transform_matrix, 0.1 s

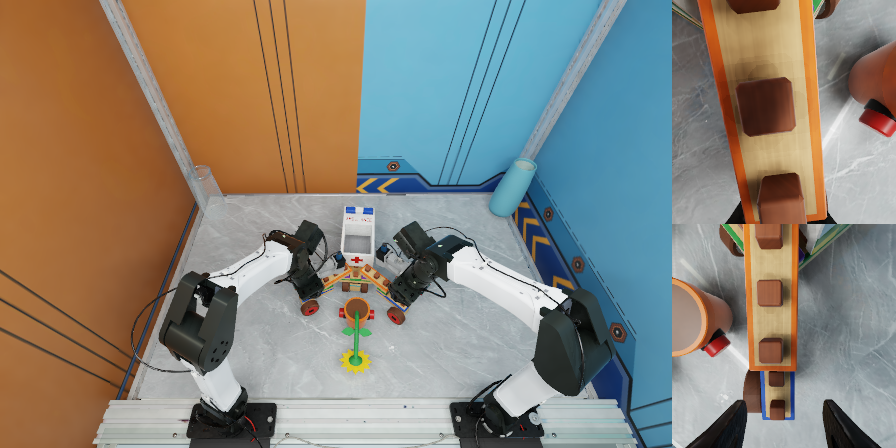R 278 -109 114, 18 20 -96, 73 -68 0, 55. L 301 124 77, 10 -22 -97, -90 -44 0, 30. Camera -135 58 871, 65 1 -76, 0 -100 -1
right matrix: 0.654 0.734 0.185 0.278 0.705 -0.680 0.204 -0.109 0.275 -0.003 -0.961 0.114; gripper: 0.055
left matrix: 0.432 -0.896 0.103 0.301 -0.869 -0.445 -0.219 0.124 0.242 0.005 -0.970 0.077; gripper: 0.030

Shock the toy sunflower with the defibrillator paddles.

right matrix: 0.665 0.727 0.169 0.276 0.704 -0.686 0.184 -0.109 0.250 -0.003 -0.968 0.103; gripper: 0.056
left gripper: 0.000
